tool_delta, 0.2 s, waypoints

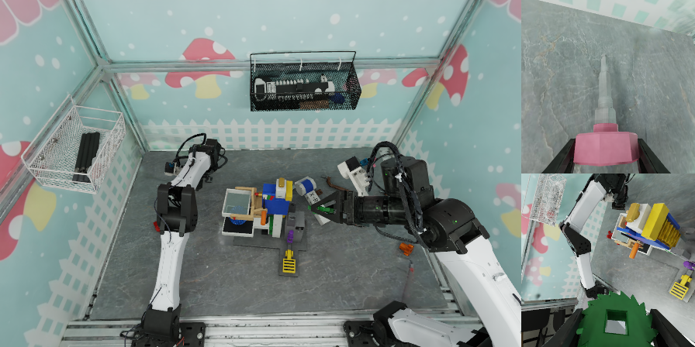R 145 520 320, -78 53 33, 62 72 30, 62. L -301 831 639, -68 71 14, -3 -22 97, 57. Camera 892, 0 77 63, 100 0 0

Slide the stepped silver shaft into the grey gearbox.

R500500500500500500459 L502501497499500499460
